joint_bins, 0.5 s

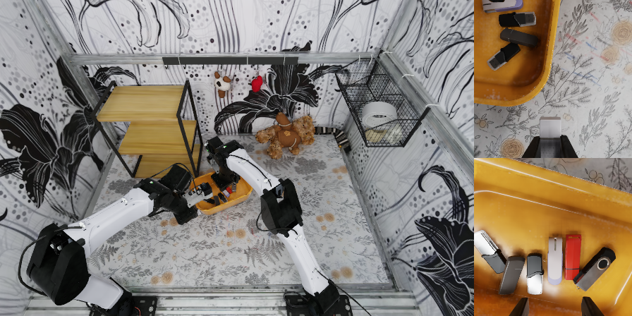R joints 36 140 132 -73 -1 -2, 411 -6 70, 12 11 -99, 61 -79 -2, 44. L joints -31 88 66 -48 11 24, 274 100 107, 18 -30 -94, -85 -53 1, 17. Camera -111 -72 883, 63 2 -78, 0 -100 -3

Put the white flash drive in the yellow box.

120 81 67 141 127 119 123 128 128 128 128 128 128 10
